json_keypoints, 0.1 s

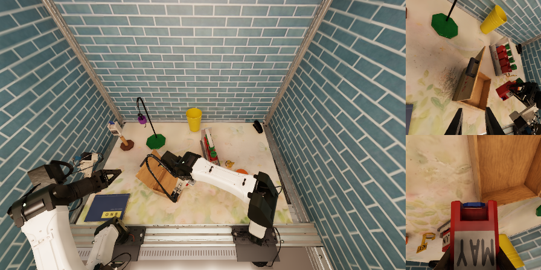R 232 5 156, 37 3 -93, 45 87 20, 46. L 186 284 270, 70 -42 -57, -1 -81 58, 26. Camera -58 -60 801, 64 -1 -77, -1 -100 1
{"right": {"points": [188.1, 1.6, 267.5, 217.6, -24.0, 149.3, 247.2, 33.5, 162.7]}, "left": {"points": [101.5, 334.3, 339.1, 185.5, 265.0, 283.7, 186.0, 302.6, 256.8]}}

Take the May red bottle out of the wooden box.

{"right": {"points": [159.2, -13.3, 259.4, 214.0, -47.1, 154.4, 232.3, 4.0, 161.8]}, "left": {"points": [101.4, 334.2, 339.2, 185.4, 264.7, 283.9, 186.0, 302.3, 256.9]}}
